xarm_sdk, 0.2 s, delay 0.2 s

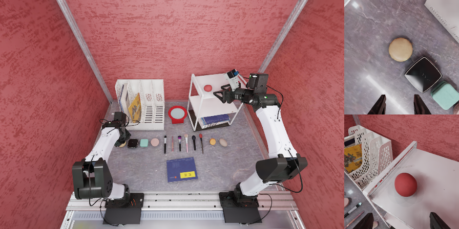R 444 -197 401, 69 61 -39, 67 -74 1, 64. L 300 361 127, 24 25 -94, 72 -69 0, 32. Camera -110 58 884, 63 -1 -78, -1 -100 0
right.set_servo_cartesian([443.5, -197.0, 400.8, 179.0, -66.8, 42.8])
right.set_gripper_position(592)
left.set_servo_cartesian([300.1, 360.6, 126.9, 179.8, -20.1, 46.1])
left.set_gripper_position(301)

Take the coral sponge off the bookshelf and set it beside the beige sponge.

right.set_servo_cartesian([453.7, -195.8, 394.3, 180.9, -65.9, 39.5])
right.set_gripper_position(598)
left.set_servo_cartesian([300.2, 360.4, 126.8, 179.7, -20.1, 46.2])
left.set_gripper_position(297)
